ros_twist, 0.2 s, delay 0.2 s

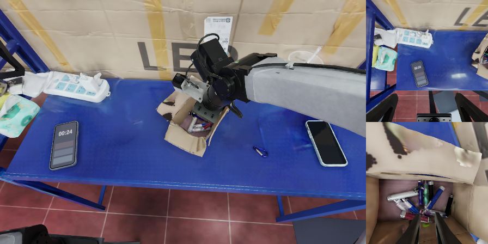R 389 -33 84, 39 19 -90, 85 -45 28, 24. L 281 354 322, 49 -1 -87, 0 -100 1, 92. Camera 49 -2 548, 52 5 -85, 6 -100 -3

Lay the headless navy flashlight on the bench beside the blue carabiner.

right_twist: {linear: {x: 0.020, y: 0.044, z: -0.047}, angular: {x: 0.00, y: 0.00, z: 0.00}}
right_gripper: {position: 0.024}
left_twist: {linear: {x: 0.000, y: 0.000, z: 0.000}, angular: {x: 0.00, y: 0.00, z: 0.00}}
left_gripper: {position: 0.092}
